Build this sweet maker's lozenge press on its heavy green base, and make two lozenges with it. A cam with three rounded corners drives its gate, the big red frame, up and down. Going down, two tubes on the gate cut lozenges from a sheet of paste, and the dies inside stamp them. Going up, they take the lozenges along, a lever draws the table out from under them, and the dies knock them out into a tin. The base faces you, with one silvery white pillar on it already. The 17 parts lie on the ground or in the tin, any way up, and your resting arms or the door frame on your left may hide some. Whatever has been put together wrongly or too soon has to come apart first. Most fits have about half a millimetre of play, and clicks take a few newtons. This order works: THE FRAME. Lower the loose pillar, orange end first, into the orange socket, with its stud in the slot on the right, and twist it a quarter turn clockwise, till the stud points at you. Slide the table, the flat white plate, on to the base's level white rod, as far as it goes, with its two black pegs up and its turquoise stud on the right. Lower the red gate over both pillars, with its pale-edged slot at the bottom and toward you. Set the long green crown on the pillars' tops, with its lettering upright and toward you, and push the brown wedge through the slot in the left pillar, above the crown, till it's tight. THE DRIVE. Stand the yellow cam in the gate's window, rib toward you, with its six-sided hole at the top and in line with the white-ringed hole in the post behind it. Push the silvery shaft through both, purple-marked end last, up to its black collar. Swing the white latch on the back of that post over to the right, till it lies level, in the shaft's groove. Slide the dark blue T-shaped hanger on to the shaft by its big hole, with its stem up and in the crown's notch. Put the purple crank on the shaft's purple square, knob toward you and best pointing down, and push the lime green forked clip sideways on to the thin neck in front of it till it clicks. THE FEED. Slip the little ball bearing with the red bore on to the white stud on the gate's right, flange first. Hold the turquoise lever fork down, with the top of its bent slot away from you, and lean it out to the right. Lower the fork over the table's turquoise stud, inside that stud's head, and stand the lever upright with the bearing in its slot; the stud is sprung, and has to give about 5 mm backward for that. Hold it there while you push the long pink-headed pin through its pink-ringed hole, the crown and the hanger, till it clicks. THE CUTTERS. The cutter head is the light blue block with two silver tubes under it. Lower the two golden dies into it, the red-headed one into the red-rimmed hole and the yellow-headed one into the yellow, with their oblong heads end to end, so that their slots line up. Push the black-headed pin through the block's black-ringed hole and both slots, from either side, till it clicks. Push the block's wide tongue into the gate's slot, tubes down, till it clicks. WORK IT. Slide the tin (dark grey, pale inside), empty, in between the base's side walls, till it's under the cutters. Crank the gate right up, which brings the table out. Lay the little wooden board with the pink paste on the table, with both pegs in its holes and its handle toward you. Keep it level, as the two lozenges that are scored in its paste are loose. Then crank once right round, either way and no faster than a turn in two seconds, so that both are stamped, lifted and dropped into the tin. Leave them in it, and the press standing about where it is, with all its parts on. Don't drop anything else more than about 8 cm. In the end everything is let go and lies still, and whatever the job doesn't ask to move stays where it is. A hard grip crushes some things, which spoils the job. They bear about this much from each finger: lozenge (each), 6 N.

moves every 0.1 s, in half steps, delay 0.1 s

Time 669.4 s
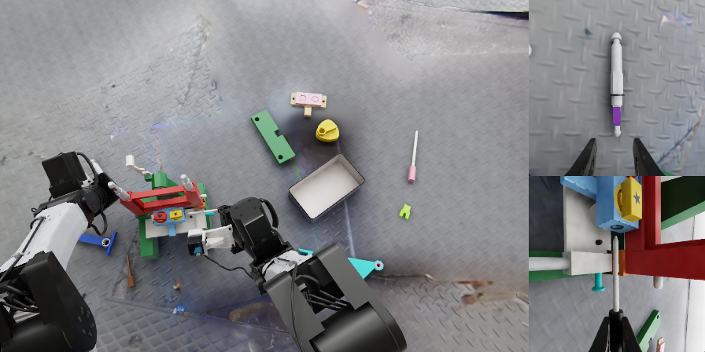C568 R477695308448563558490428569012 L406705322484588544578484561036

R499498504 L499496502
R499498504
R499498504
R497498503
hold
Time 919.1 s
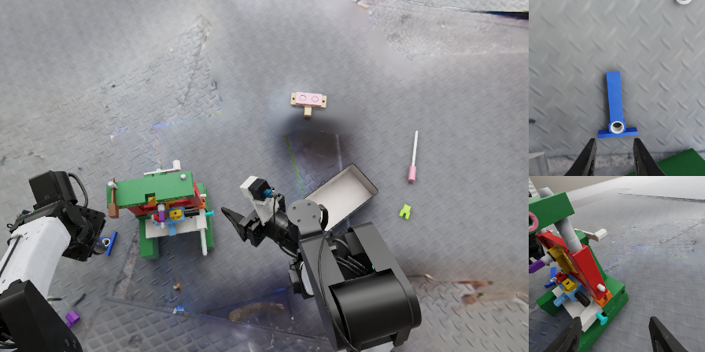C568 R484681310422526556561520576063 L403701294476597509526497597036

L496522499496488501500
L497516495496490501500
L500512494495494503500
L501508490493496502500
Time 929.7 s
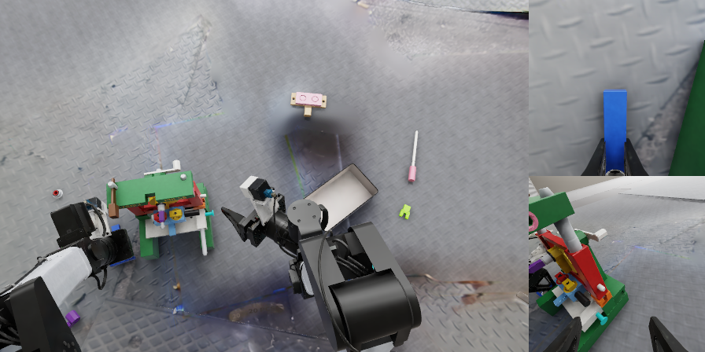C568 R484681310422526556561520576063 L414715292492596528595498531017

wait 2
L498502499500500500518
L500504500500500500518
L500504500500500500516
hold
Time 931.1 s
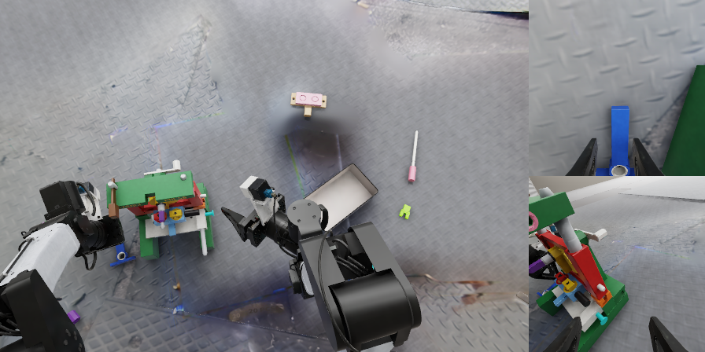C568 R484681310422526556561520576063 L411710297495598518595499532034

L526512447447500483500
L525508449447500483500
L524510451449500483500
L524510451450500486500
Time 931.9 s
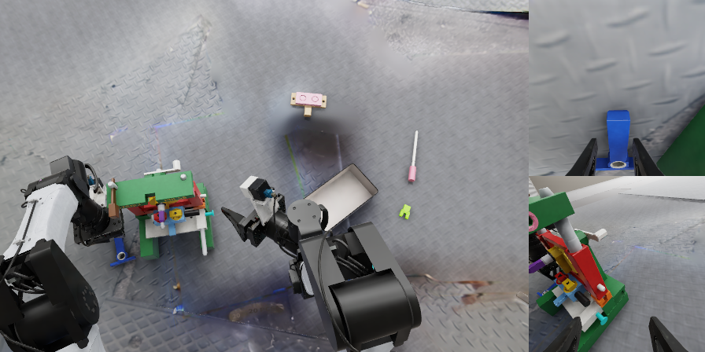C568 R484681310422526556561520576063 L412714296506599486595499531034

L518502457479498494500
L514500466484498498500
L512498472486498498500
L512500472486498498500
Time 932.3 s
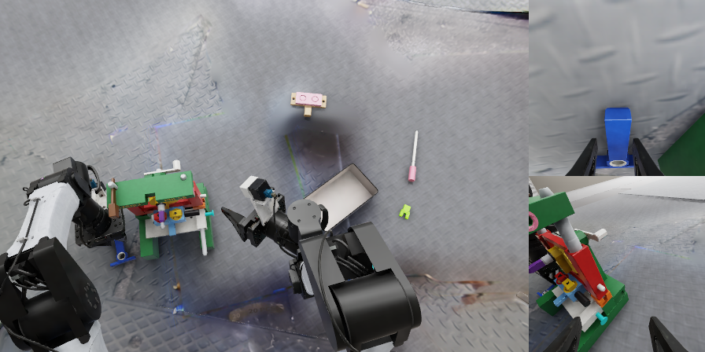C568 R484681310422526556561520576063 L413715294508598481595499531034

L512500472486498498500
L512498474487498496500
L511500476488498497500
L509500484492500498500
L505500491
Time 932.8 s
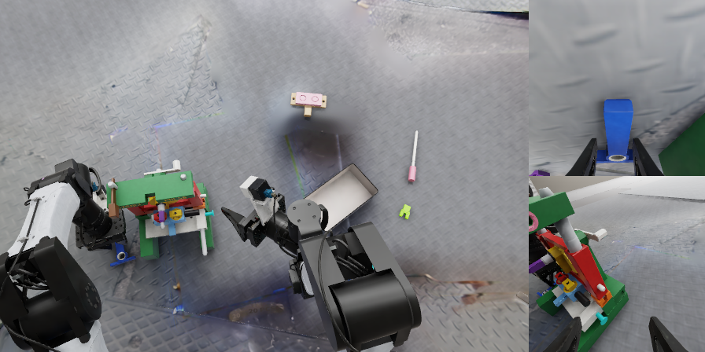C568 R484681310422526556561520576063 L414715291509597477595499532034

L504500495
hold
hold
hold
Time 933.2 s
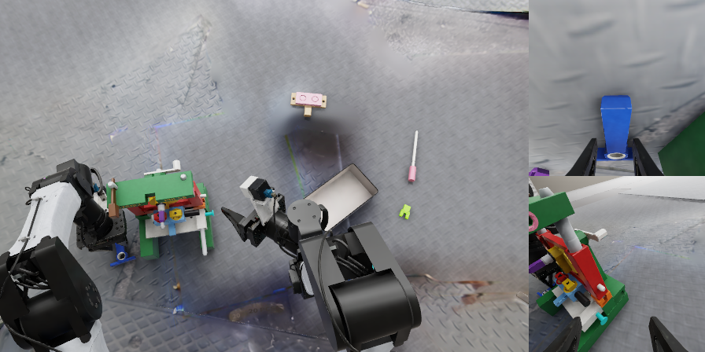C568 R484681310422526556561520576063 L415715291509597476595499531034

hold
hold
L499498504
L499498504
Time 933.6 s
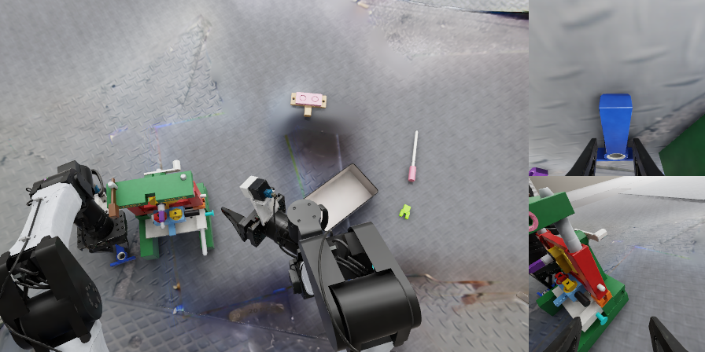C568 R484681310422526556561520576063 L415715290509596475595499531034

L499498504
L498500506
L498502508504500501500
L500504508505500504500
L499506510507500504500
L499504510505500504500
L496496513507500504500
L496496513508498502500
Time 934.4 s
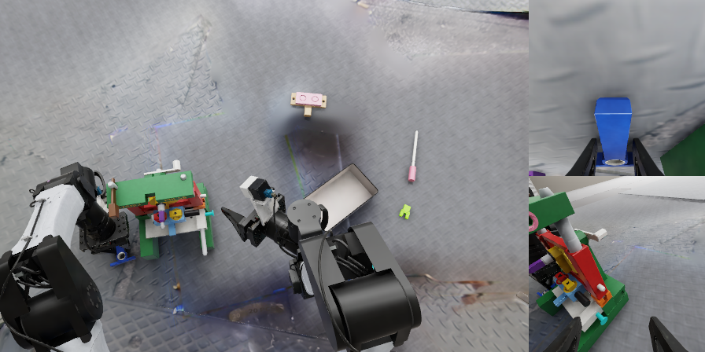C568 R484681310422526556561520576063 L415716290508596475595500531034

L496496513508498502500
L496496513508498502500
L496496513508500502500
L496496513506500502500
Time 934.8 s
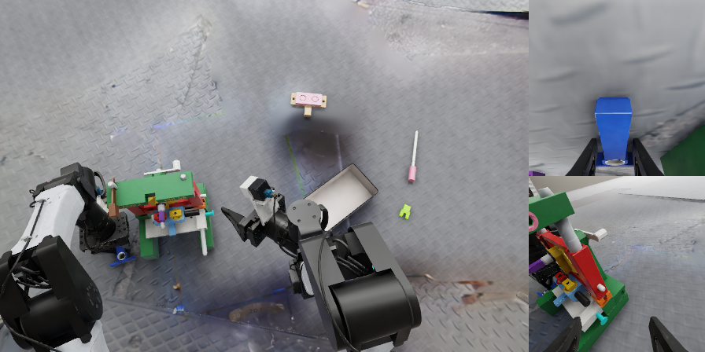C568 R484681310422526556561520576063 L415716290508597475595500531034

L496496513506500502500
L496496513
L494496513
L495496509
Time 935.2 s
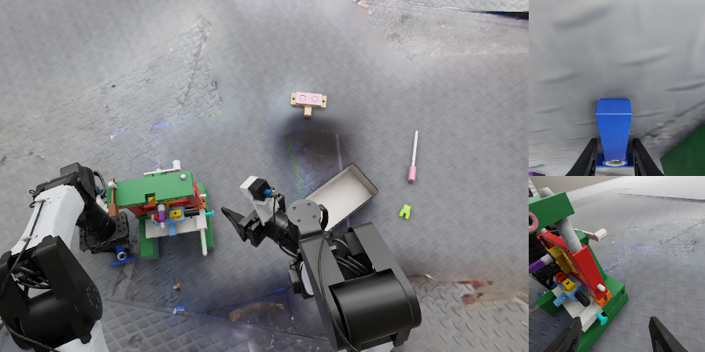C568 R484681310422526556561520576063 L415716290508597476595500531034

L496496507
L496496507
L499496504
L499496502
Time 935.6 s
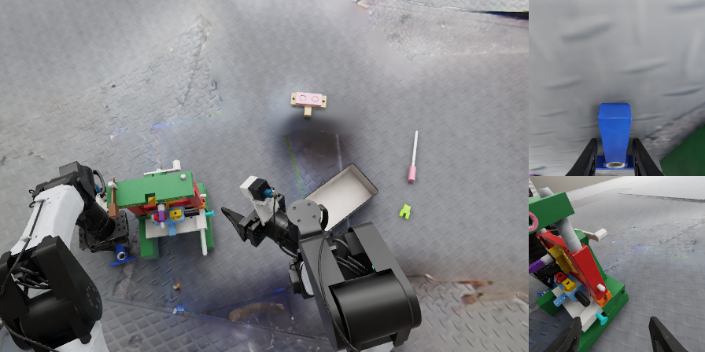C568 R484681310422526556561520576063 L415716291507597478595500531034

L502496494
L505496491
L505496489
L505496489
L505496489
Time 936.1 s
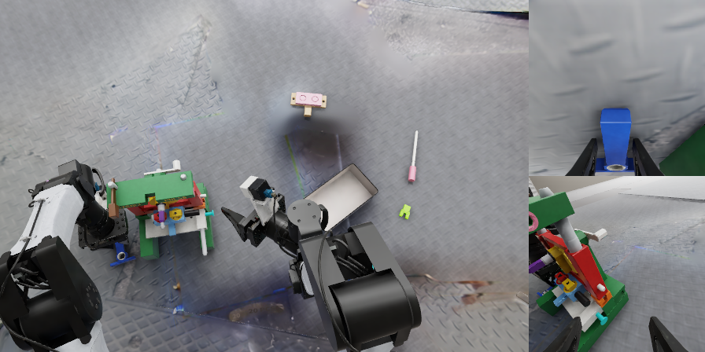C568 R484681310422526556561520576063 L414716292506598480595500531034

L505498491
L502498494
hold
hold
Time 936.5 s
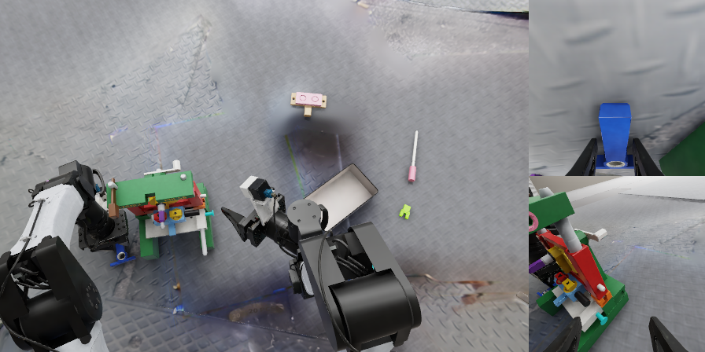C568 R484681310422526556561520576063 L415716291507597478595500531034

hold
L499500502500500500465
L499500502500500500465
L499500502500500500483
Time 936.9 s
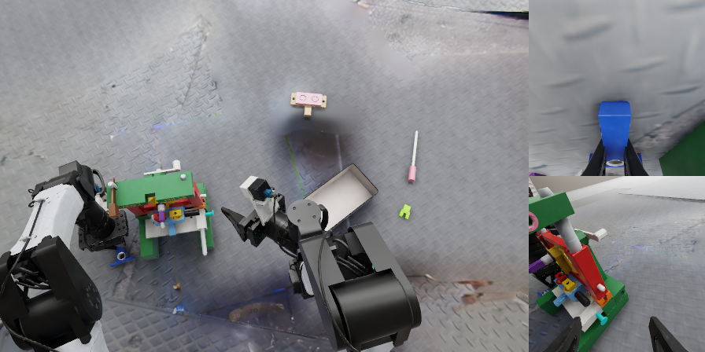C568 R484681310422526556561520576063 L415716291507597478595500531017

L500502500500500500483
L501502498500500500483
hold
hold
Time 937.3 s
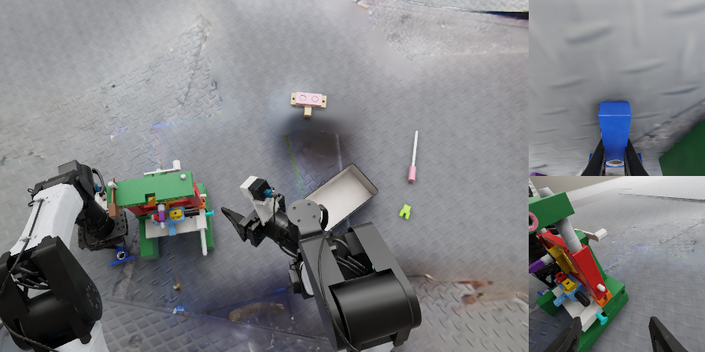C568 R484681310422526556561520576063 L415716291507597478595500531017

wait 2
L501482498
L501462498
L487454523511498505490
L473448552522496510490
L471458558524496511490
L461460572531494515490
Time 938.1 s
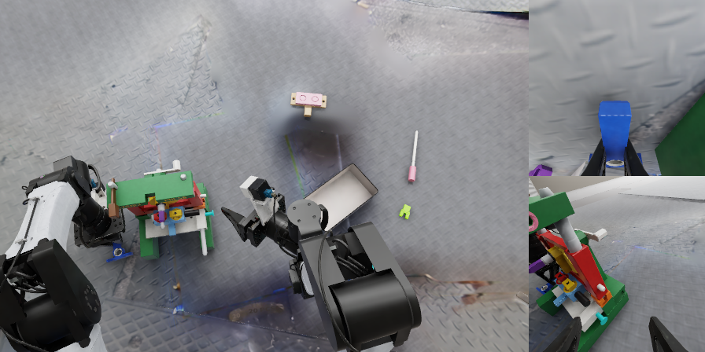C568 R484681310422526556561520576063 L413711294506598482595501532017

L457460577537492517490
L459462571535492516490
L459460571541490522490
L458460567547488526490
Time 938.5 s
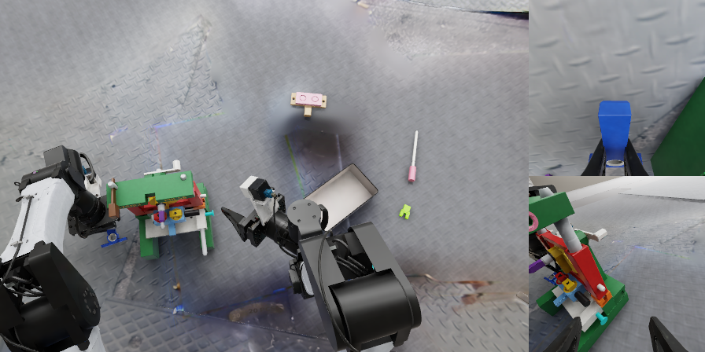C568 R484681310422526556561520576063 L410708302500600494594502533017

L461462556550486529490
L460462551553486532490
L462458547555484532490
L460454547559484534490
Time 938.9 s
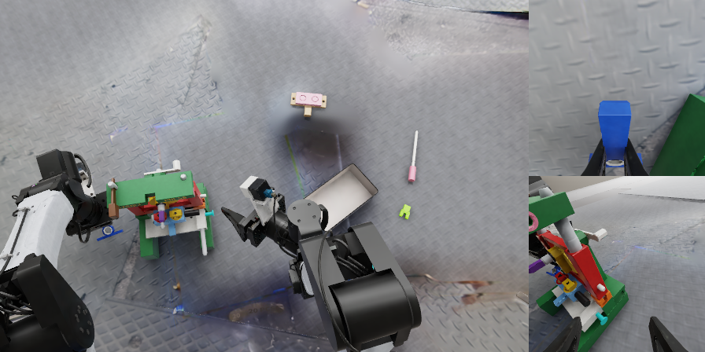C568 R484681310422526556561520576063 L408704304490599511592505539017

L461444543561482534490
L463436541563482535490
L466428532565482533490
L471424527565482533490
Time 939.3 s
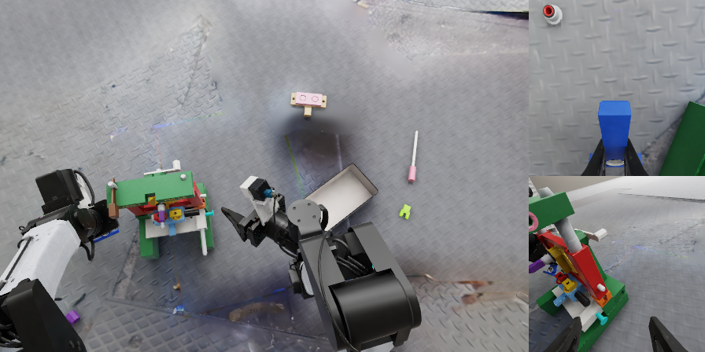C568 R484681310422526556561520576063 L406701303477593529588507546018

L481422507566482531490
L490422493566482531490
L487432502555486526490
L496440501549490524490
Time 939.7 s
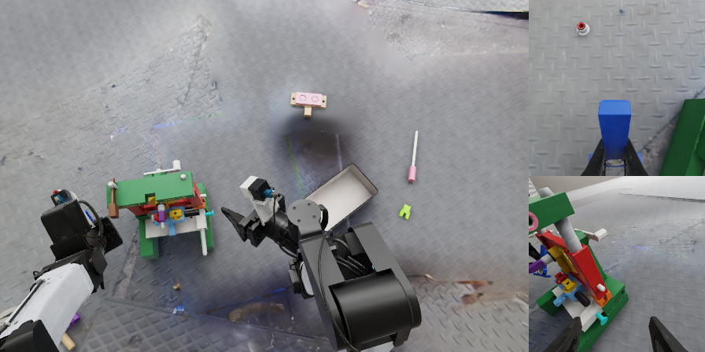C568 R484681310422526556561520576063 L408696295465582545584506554018

L503448497547492524490
L507458491538494519490
L519456493536498519490
L528448498540500520490
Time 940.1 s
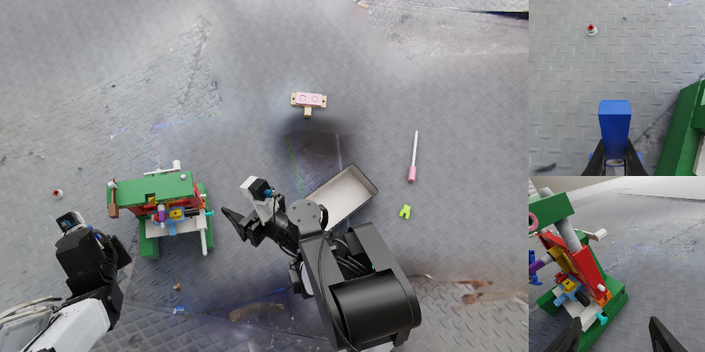C568 R484681310422526556561520576063 L412695289459574554583505556018

L522452502536502519490
L532450503537504517490
L538442507541508518490
L530446504535506516490
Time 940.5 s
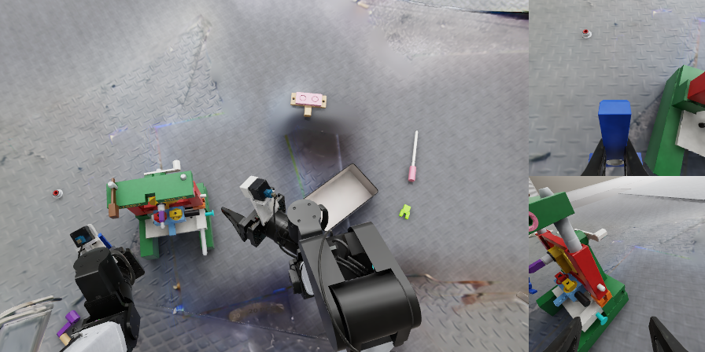C568 R484681310422526556561520576063 L419693284458567562585504553018

L539438509537510515490
L542428512542514514490
L532436511536510512490
L543430518536516512490
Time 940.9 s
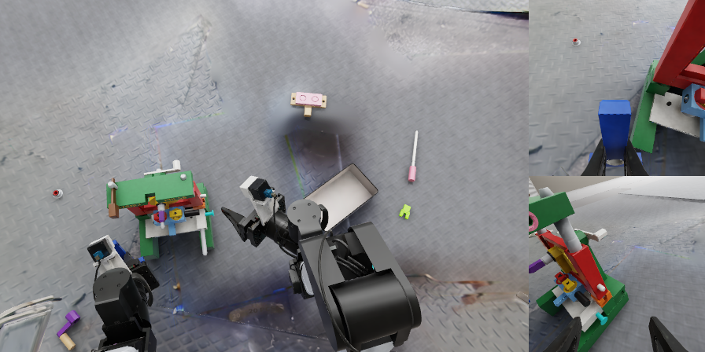C568 R484681310422526556561520576063 L428690281461559571589503546018

L549422526536520512490
L554426522534522512490
L563414518538526511490
L570406516540530512490
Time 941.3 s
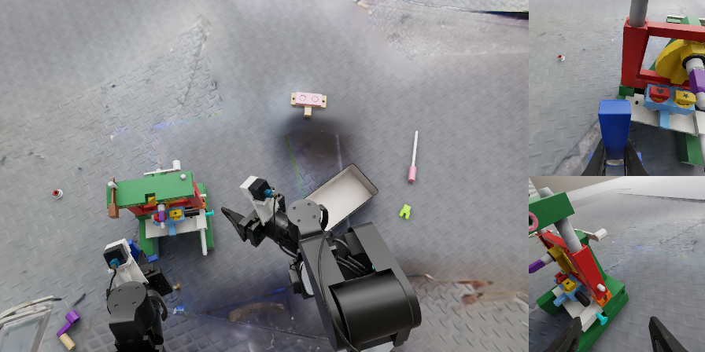C568 R484681310422526556561520576063 L437683282468550580593501536018

L581396508545534511490
L584390505549536510490
L553420517540524507490
L525450528527514506490
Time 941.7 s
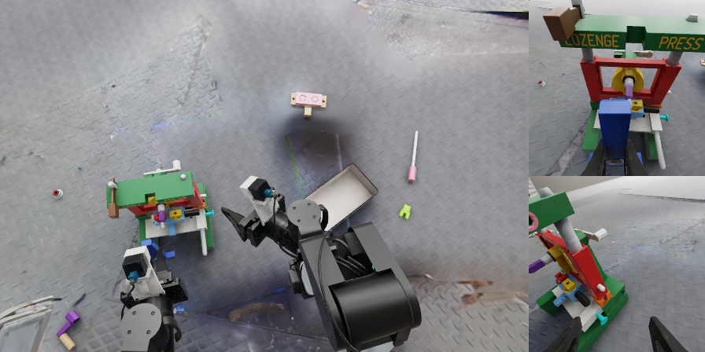C568 R484681310422526556561520576063 L450673281481536591598500521018

L504470537520506504490
L501470534518504503490
L498462537520502504490
L494460536522500504490
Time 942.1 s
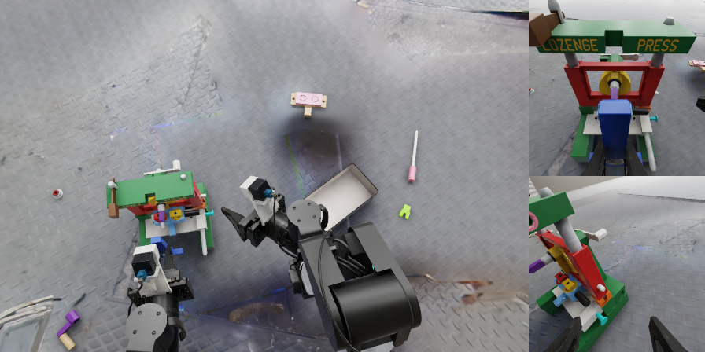C568 R484681310422526556561520576063 L452673283485534593599500516018

L492466535520500504490
L493470533518500503490
L493468533518500503490
L493466531518500503490
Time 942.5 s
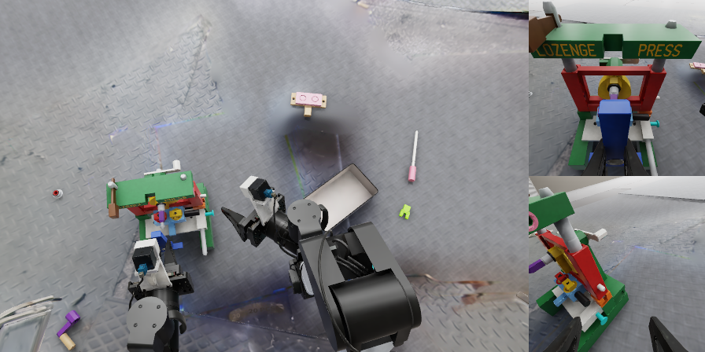C568 R484681310422526556561520576063 L452674286485533593599500516018

L495466526518500503490
L495468519516500502490
L495468517516502502490
L495468517516502502490
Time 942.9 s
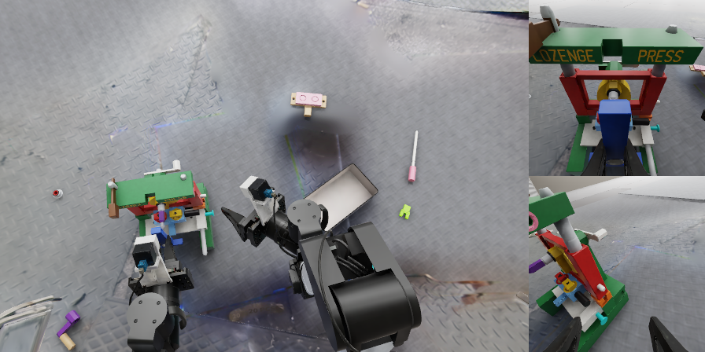C568 R484681310422526556561520576063 L452673288485532593599500516018

L495468517516500502490
L496470515514500502490
L499474512512500501490
L498482506508500502490
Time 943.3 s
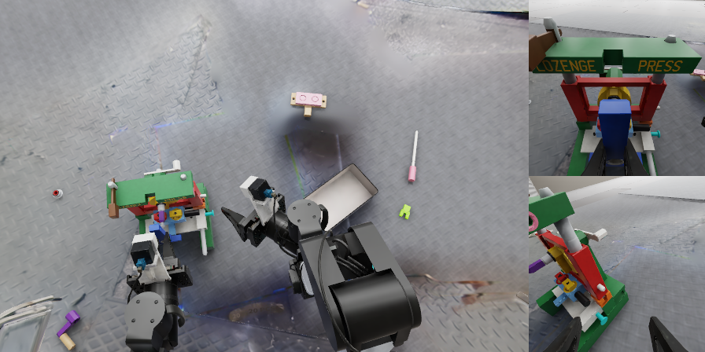C568 R484681310422526556561520576063 L451671290485528595599500516018

L499490502
hold
hold
hold
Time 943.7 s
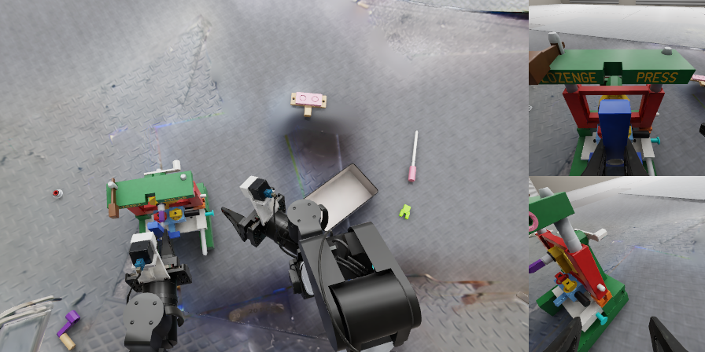C568 R484681310422526556561520576063 L451669290485526595599500516018

hold
L498502501502500499490
L497504503
L496506505504500499490
L498504508
L499498512506502500490
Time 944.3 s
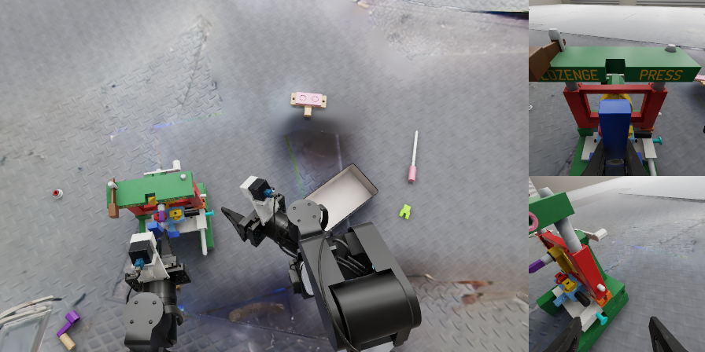C568 R484681310422526556561520576063 L451670290484526595599500516018

L500492515506502500490
L499492516
L500494515
L499500510
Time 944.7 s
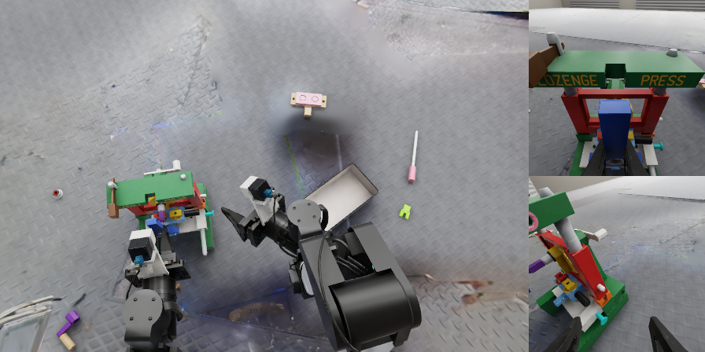C568 R484681310422526556561520576063 L450670293485523596599500516018

L501502504
L502504501
hold
hold
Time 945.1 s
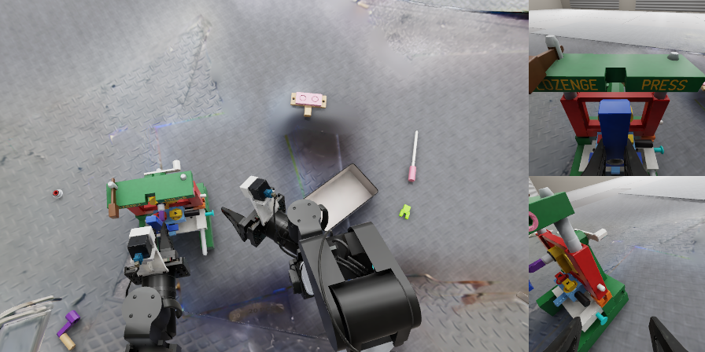C568 R484681310422526556561520576063 L450670293485523596599500516018

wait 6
L499500504
L500500506
L499500510
L499502510499498502490
L499504512
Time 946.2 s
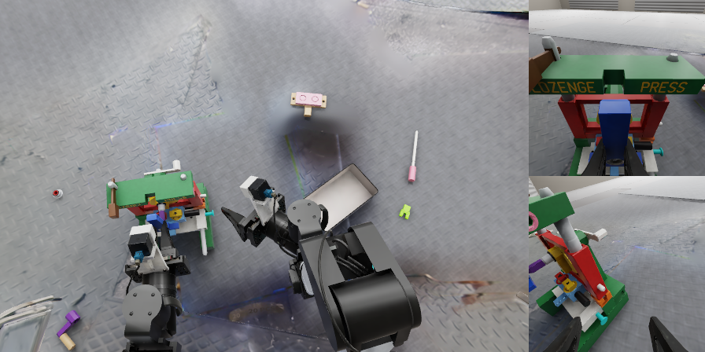C568 R484681310422526556561520576063 L450670294485522596599499515018

L496504513
L498502516
L498502516
L497500518
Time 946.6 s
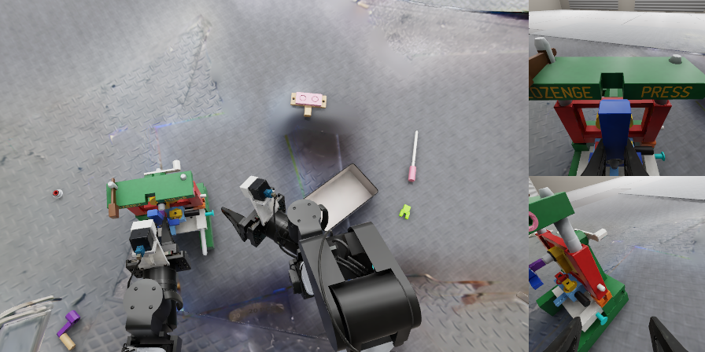C568 R484681310422526556561520576063 L450670297485522596599500515018

L495500517
L497502512
L498502506
L501504502
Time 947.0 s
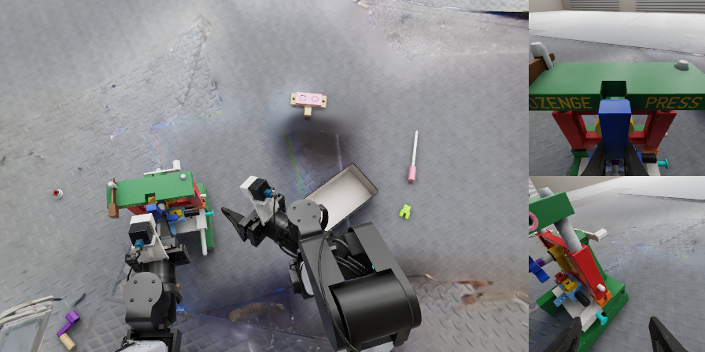C568 R484681310422526556561520576063 L449670299484522596599500516018

hold
hold
hold
hold
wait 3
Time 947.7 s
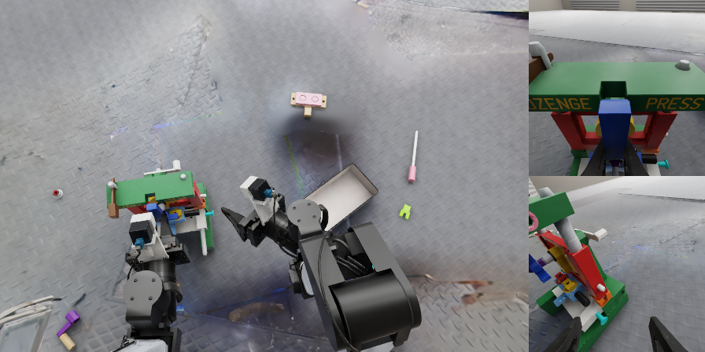C568 R484681310422526556561520576063 L449670299484522596599500516018

hold
L498502499
L498502501
L497502503
L496502507
L495502509
L495502509
L496502507
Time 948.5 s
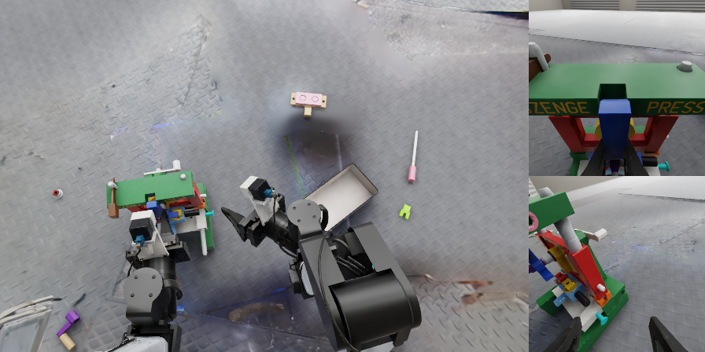C568 R484681310422526556561520576063 L449670300484522596599500516018

L496502507
L496502505
L499502504
hold
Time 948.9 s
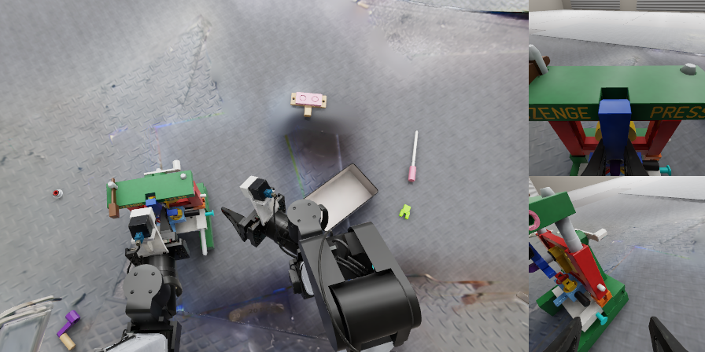C568 R484681310422526556561520576063 L449670302484522596599500516018

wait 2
L499502504
L498502506498502499490
L498500508
L498500508
L498500508
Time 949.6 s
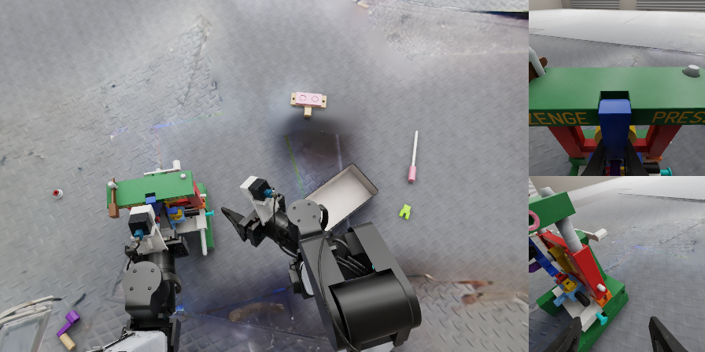C568 R484681310422526556561520576063 L449670303484523596599500516018

L497500510
L498498508
L498498508
L499498504
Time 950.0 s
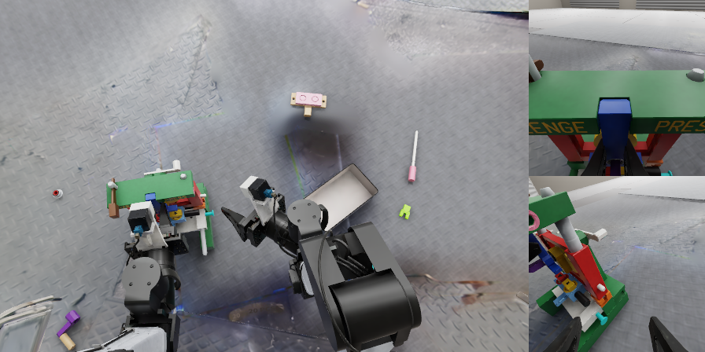C568 R484681310422526556561520576063 L448670304484523596599500516017

hold
hold
hold
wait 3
L498498501501500498518
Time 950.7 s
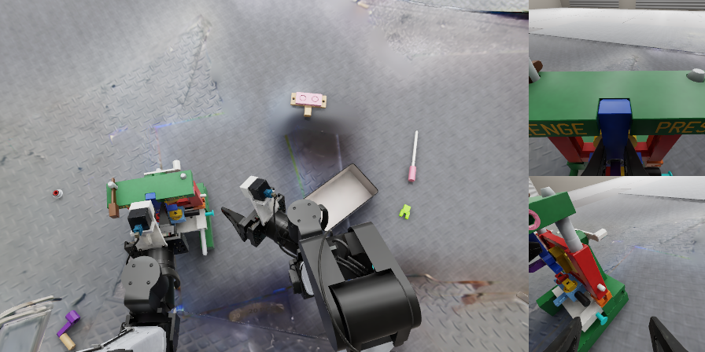C568 R484681310422526556561520576063 L448670304485523596599500516017

L499498502501500498518
L500498500500500500516
L499502496
L499504496
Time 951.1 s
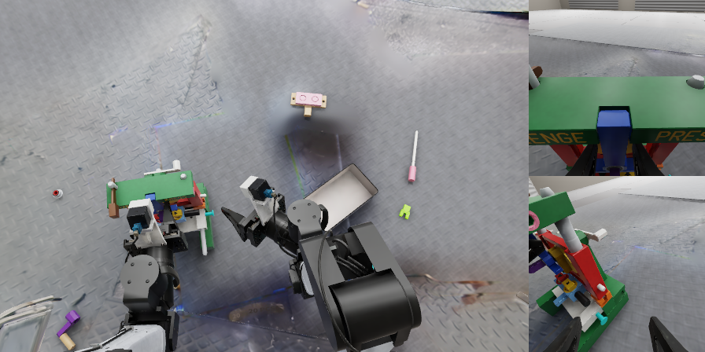C568 R484681310422526556561520576063 L448669305485523596599500515034

L499504496
L499504496
L499502496
L499502496
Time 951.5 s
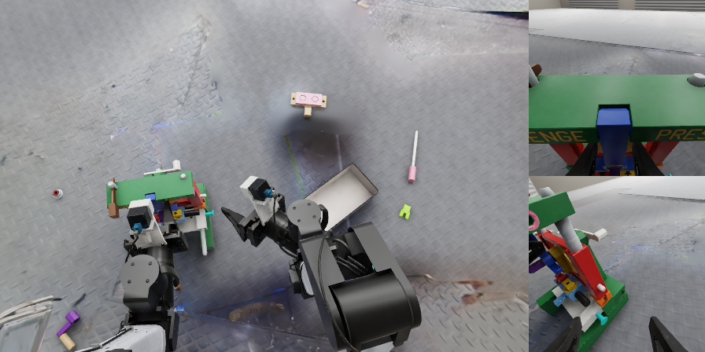C568 R484681310422526556561520576063 L448670305485523596599500515034

L499502496
hold
hold
hold
hold
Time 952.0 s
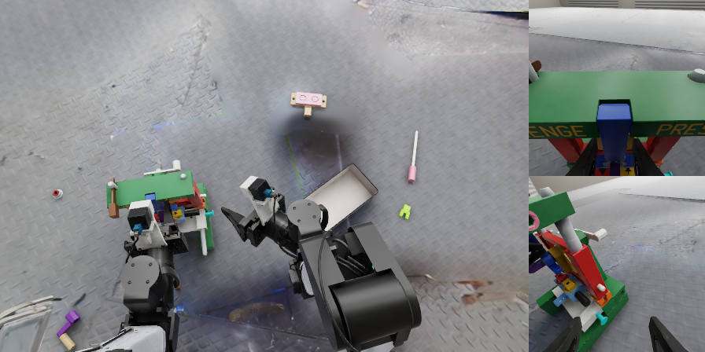C568 R484681310422526556561520576063 L448670304485524596599500515034

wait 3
L504492480
L508486459
L512480445
L514476444
L480486461500494500500
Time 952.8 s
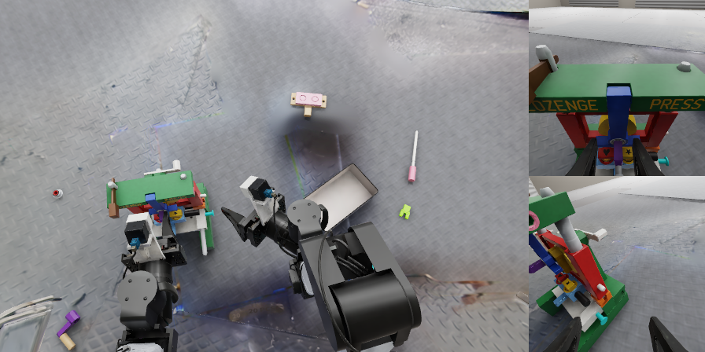C568 R484681310422526556561520576063 L449668297485524596599500515034

L447496474495486496500
L427504485493482496500
L417510491491478493500
L423514499491480493500
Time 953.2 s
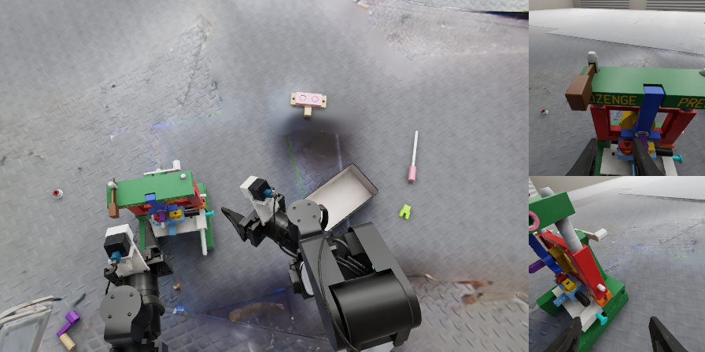C568 R484681310422526556561520576063 L440666292476524594597500524034

L423514507492478491500
L420514517493476490500
L419522521493474490500
L424530520491474489500
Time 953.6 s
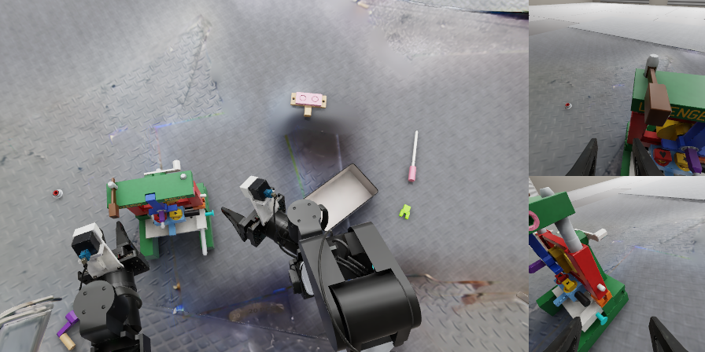C568 R484681310422526556561520576063 L426666292465527590593499537034

L421536521489470487500
L417536522491466487500
L427532521493470490500
L426538520491468489500
